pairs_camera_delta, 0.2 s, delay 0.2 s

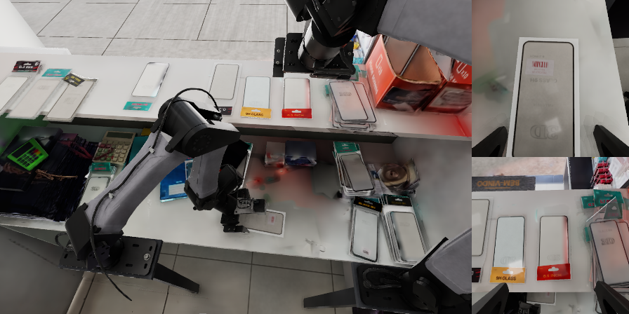R 144 -182 495, 10 -8 99, 99 8 -10, 91. L 39 197 788, 62 50 61, -16 84 -53, 91. Camera 804, -5 -54 -84

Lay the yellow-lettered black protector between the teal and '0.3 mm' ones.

R: rotation rx=+0.0 ry=+0.0 rz=-0.1 grip=+1 | L: position x=+15 y=+0 z=+12 rotation rx=+0.5 ry=+1.1 rz=+1.8 grip=+1
